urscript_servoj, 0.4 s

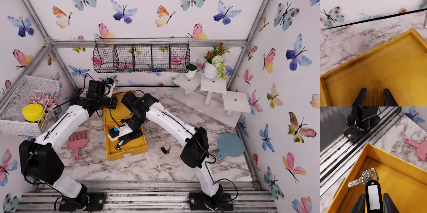R joints 51 122 126 -81 -39 -79, 211 105 233, -37 56 -74, 75 65 12, 22. L joints -16 94 84 -33 0 0, 448 186 237, 70 -18 -69, -26 -97 0, 21. Camera -117 -62 893, 62 0 -78, 0 -100 0
servoj([0.8893, 2.1311, 2.2060, -1.4123, -0.6822, -1.3831]) # right
rq_move(189) # right
servoj([-0.2857, 1.6480, 1.4605, -0.5844, -0.0034, -0.0054]) # left
rq_move(193) # left

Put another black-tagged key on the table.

servoj([0.7887, 1.8247, 1.8531, -1.3502, -0.7190, -1.4190]) # right
rq_move(195) # right
servoj([-0.2825, 1.6651, 1.4336, -0.6382, -0.0012, -0.0028]) # left
rq_move(196) # left
